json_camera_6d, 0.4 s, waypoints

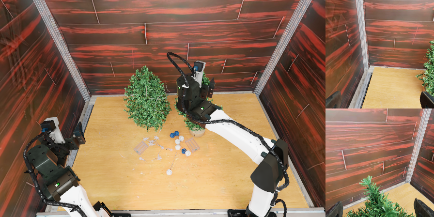R 161 -128 732, 46 -65 61, 89 30 -34, 90. L -362 67 665, -13 -73 67, 99 -11 7, 90. Camera 879, -3 -65 -76
{"right": {"position": [0.161, -0.128, 0.732], "rotation": [-0.040, -0.697, -0.716, 0.889, 0.302, -0.344], "gripper": 0.090}, "left": {"position": [-0.362, 0.067, 0.665], "rotation": [-0.022, -0.678, -0.735, 0.991, -0.113, 0.074], "gripper": 0.090}}

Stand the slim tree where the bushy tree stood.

{"right": {"position": [0.163, -0.131, 0.725], "rotation": [-0.035, -0.692, -0.721, 0.889, 0.308, -0.339], "gripper": 0.030}, "left": {"position": [-0.362, 0.067, 0.665], "rotation": [-0.023, -0.678, -0.734, 0.991, -0.114, 0.073], "gripper": 0.091}}
